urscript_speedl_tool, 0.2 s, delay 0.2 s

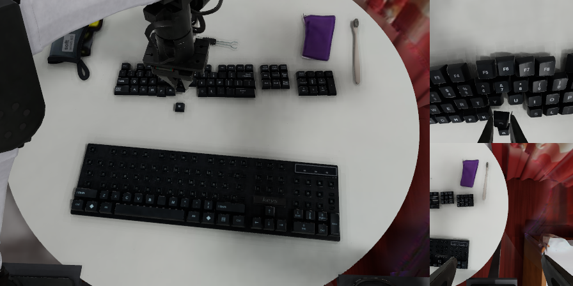R 349 240 243, -1 89 46, 100 3 -4, 92. L -72 505 357, -1 100 -1, 99 1 -17, 16. Camera 535, -2 91 42, 100 2 0

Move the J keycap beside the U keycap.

speedl(in_tool([0.000, 0.000, 0.000, 0.00, 0.00, 0.00]), a=5) # right
rq_move(0) # right
speedl(in_tool([-0.001, 0.007, -0.009, -0.01, 0.01, 0.55]), a=5) # left
rq_move(219) # left
